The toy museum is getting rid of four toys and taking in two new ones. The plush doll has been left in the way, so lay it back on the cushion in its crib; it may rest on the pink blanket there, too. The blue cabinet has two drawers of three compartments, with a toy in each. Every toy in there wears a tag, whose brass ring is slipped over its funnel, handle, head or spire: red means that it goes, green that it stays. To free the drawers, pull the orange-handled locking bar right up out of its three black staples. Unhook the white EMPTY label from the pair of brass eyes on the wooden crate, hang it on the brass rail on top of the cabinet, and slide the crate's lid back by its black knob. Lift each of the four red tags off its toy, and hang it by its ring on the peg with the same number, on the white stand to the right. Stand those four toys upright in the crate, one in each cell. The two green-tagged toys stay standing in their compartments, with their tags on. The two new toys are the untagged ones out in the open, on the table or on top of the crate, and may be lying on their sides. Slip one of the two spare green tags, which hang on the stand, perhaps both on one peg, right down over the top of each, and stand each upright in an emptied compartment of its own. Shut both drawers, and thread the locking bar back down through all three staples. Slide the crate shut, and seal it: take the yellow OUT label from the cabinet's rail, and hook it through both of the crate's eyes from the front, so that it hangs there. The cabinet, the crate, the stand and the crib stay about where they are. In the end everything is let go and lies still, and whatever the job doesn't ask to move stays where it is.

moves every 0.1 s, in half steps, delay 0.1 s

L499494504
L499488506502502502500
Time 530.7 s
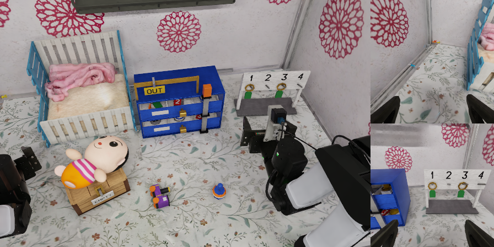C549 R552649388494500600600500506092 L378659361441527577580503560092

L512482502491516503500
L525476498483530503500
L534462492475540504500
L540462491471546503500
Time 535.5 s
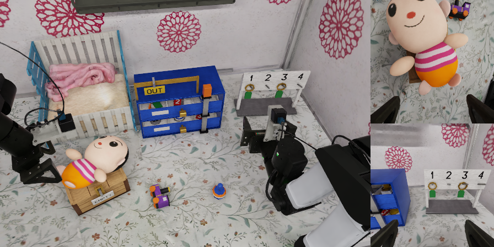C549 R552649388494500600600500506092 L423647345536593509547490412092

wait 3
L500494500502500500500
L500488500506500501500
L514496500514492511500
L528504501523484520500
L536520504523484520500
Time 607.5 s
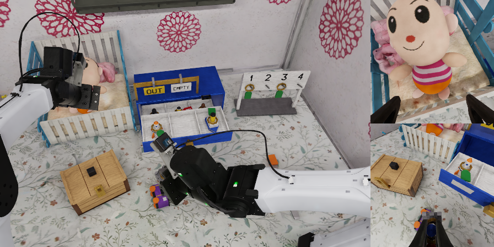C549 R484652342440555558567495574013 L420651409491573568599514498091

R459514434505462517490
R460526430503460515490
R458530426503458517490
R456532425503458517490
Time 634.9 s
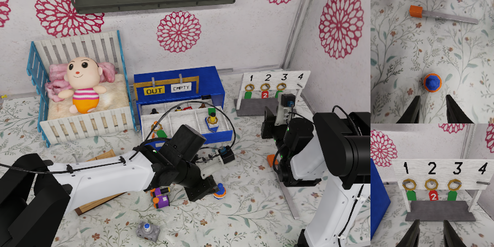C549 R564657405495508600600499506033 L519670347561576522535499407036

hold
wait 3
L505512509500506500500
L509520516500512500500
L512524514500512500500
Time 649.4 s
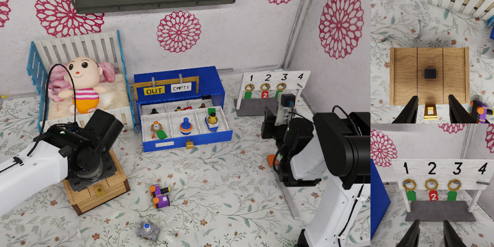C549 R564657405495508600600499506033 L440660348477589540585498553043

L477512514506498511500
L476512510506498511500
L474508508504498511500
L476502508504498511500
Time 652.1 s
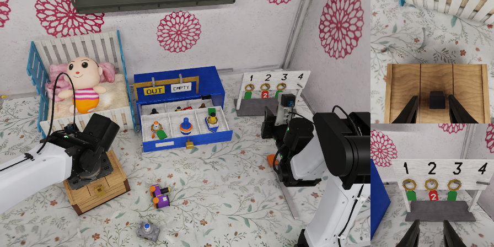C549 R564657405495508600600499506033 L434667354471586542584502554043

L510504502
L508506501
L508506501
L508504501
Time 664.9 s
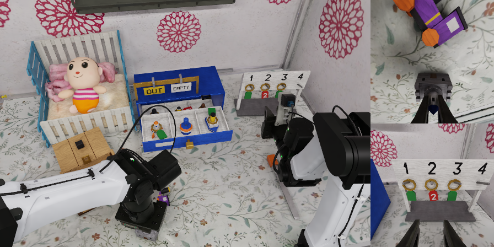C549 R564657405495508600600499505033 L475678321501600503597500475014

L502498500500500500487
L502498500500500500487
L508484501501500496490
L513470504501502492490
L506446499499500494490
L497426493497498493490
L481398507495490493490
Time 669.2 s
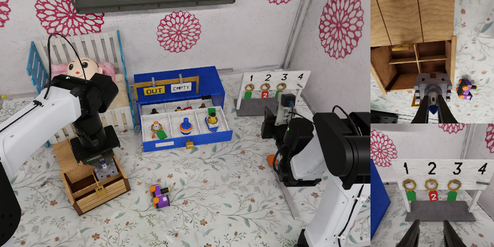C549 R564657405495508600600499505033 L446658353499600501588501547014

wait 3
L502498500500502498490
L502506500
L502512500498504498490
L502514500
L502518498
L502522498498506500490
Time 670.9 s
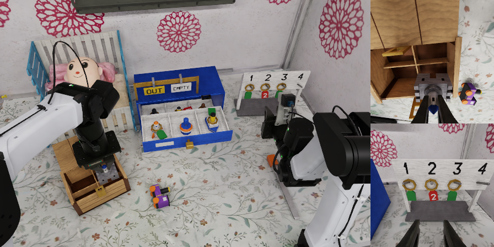C549 R564657405495508600600499505033 L446663353499600501589500546014

L502530498496506499490
L502530498496506499490
L507528497496504499490
L511528496
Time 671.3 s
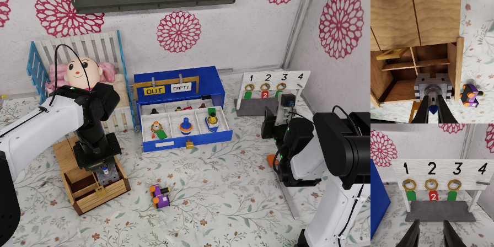C549 R564657405495508600600499505033 L446665353499600501589500545014

L513528494
L513526494
L511528496
L507532497
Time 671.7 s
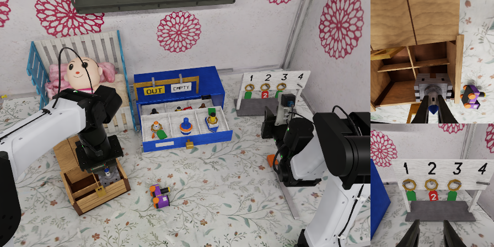C549 R564657405495508600600499505033 L447667352499600502590500544014

L502532498
L503534496494498499490
L502534498
L503536496494498499490
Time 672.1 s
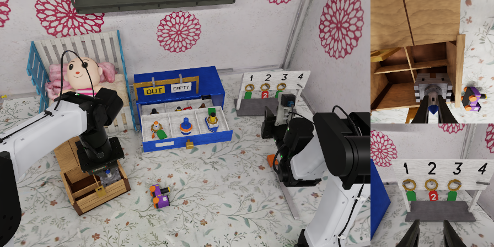C549 R564657405495508600600499505033 L447668352499600502590500544014

L505536497494500501490
L505538497494500501490
L502538498494500501490
L501542496492500501490
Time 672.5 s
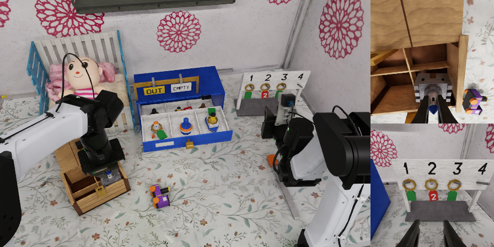C549 R564657405495508600600499505033 L448670352499600503590499544014

L501544494492500501490
L501544494492500501490
L501538494492500501490
L503532496492500501490
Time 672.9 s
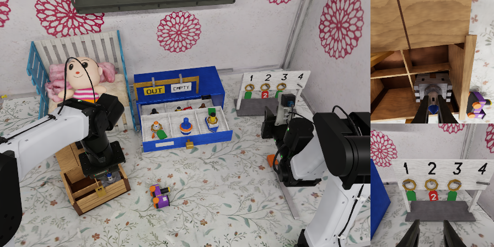C549 R564657405495508600600499505033 L447673352499600503590499544013

L501528496492500501490
L501528494492500501490
L501526494492500501490
L501526494492500501490
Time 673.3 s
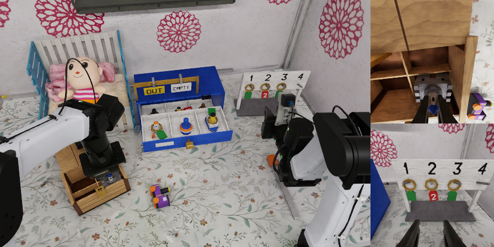C549 R564657405495508600600499505033 L448673352499600503590499544013

L501524494492500501490
L501514494
L503506496
hold
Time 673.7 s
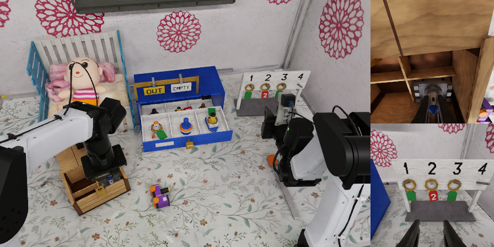C549 R564657405495508600600499505033 L447676352498600499590502544013

hold
R480512519504502501510 L502500498500500498514
R459526537508502501510 L500500498500500500508
R446536553512504502506 L500500498500500500506
R435532556515502505500 L501488504
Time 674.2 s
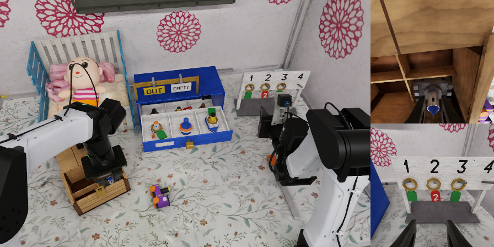C549 R561661409495508600600498505043 L448677351499600499590501544022

R445512549519502505500 L503482509504500499500
R454500543521502506500 L503478509
R468494529517504505500 L502478511
R487494518511504504500 L501464506
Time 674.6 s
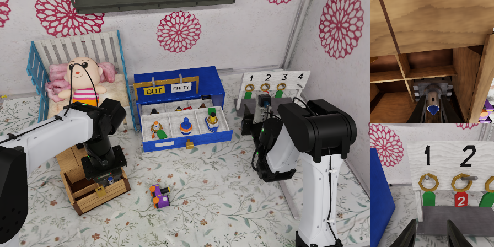C549 R551665417493500600600499507043 L448677352499600499590501544021

R500494510506504503500 L500454502502500500500
R505498509 L498448498
R505504509 L496448497500500500500
R505506509 L495454495
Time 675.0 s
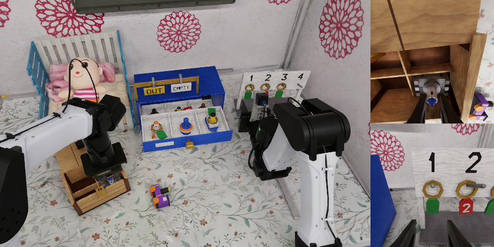C549 R550664419494497600600499506043 L448673352499600498590502544021

R503508507 L496454497
R501510504 L498454498
R501512504 L500452502
R502512502 L499450504
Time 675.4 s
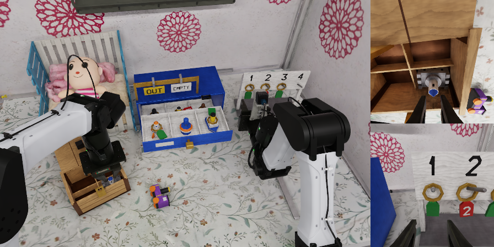C549 R550663419494497600600499506043 L448671351499600496590503544021

R502512502 L500454502
R502512502 L498462502
R502510502 L498466500
R502504502 L498468502
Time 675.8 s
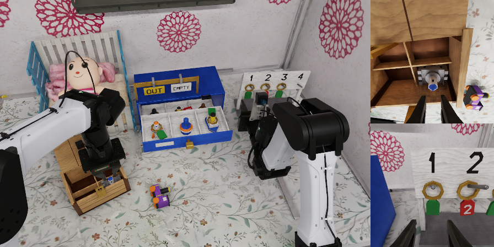C549 R550664419494497600600500506043 L448669351499600496590503544021

L499468504
L499468504506502499500
L499472504
L498484502
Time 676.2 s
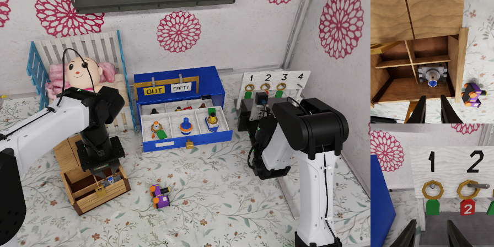C549 R550664419494497600600500506043 L448666351499600497590502544021

L498496500
L498504500
L498504502
L500504502
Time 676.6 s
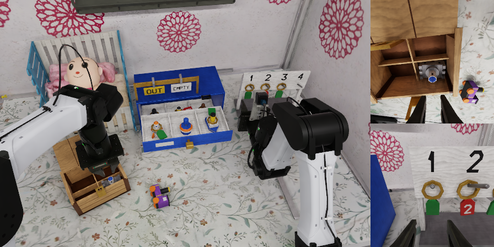C549 R550665419494498600600500506043 L448665351499600498590501544021

L500504502
L498504502
L498504502
L500504502
L500504502
L500504502
L500504502
L500504502
L500504502
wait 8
R500506500498500500500
R500512500496500499500
R498512514492502499500
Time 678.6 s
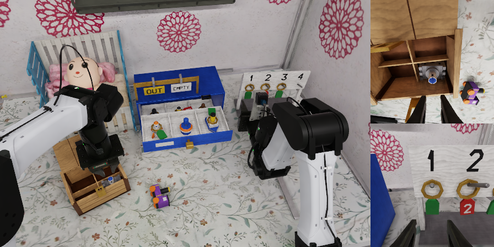C549 R550665419494498600600500506043 L448665351499600498590501544021

R496510524492504499500
R495504526494504499500
R498506520
R503508515
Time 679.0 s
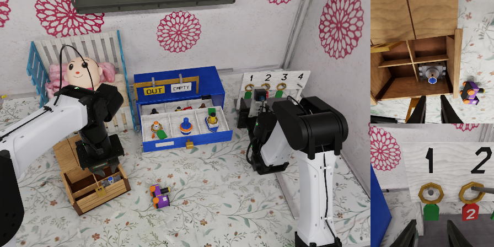C549 R550665423496500600600500504043 L448665351499600498590501544021

R503508515
R502504511
R500498512502500500500
R495492515
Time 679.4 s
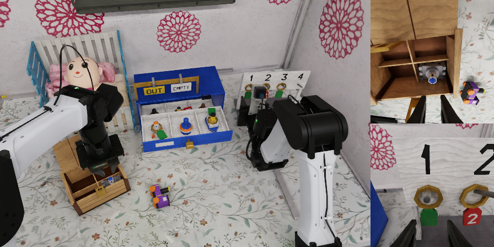C549 R551665425497501600600500503043 L448665351499600498590501544021

R496492513
R497494508
hold
hold
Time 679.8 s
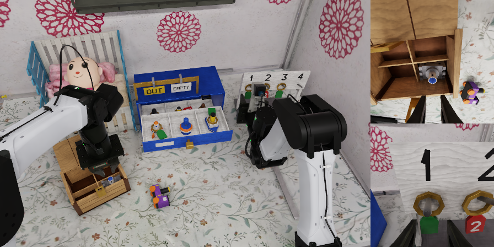C549 R551665427497500600600500503043 L448665351499600498590501544021

hold
R498500500502500500466
R496498499502500500466
R498498500502500500482
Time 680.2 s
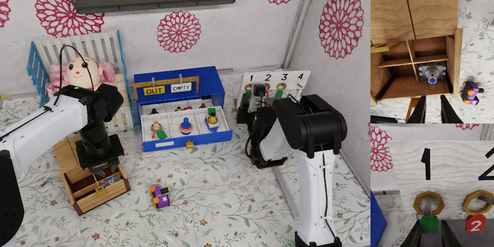C549 R551665427497500600600500503024 L448665351499600498590501544021

R498498500502500500489
R498498500502500500489
R498498500502500500489
R497490495
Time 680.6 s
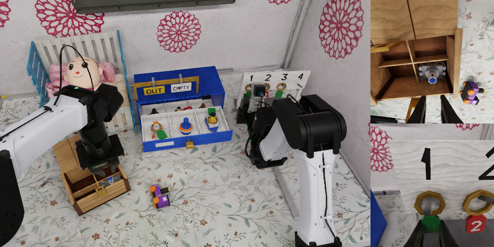C549 R551665427497500600600500503022 L448665351499600498590501544021

R498480489502498500490
R498470477
R500460465502500498490
R499450451504500499490
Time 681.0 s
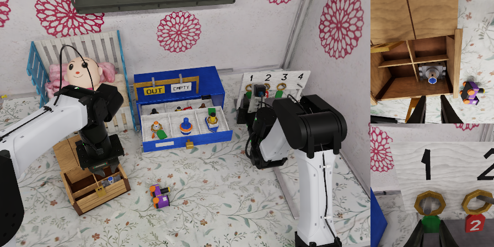C549 R551664425497500600600500503021 L448665351499600498590501544021

R495444448508500499490
R492448444504498499490
R492454442502496498490
R483450438494488491490
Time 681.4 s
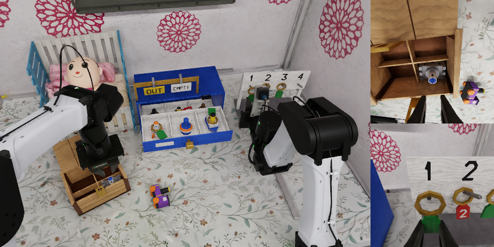C549 R551661418497501600600499503021 L448665351499600498590501544021

R470450438483478481490
R456434450474472473490
R448428460471466470490
R448450462461466467490
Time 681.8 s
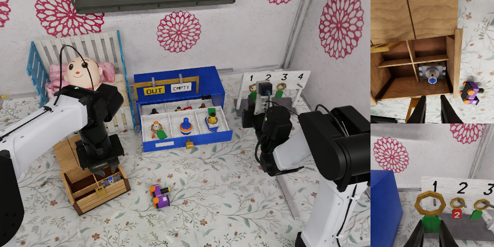C549 R548646410489506599599492511021 L448665351499600498590501544021

R450474463455466466490
R449496454449466465490
R448506448447466466490
R445508442447466468490
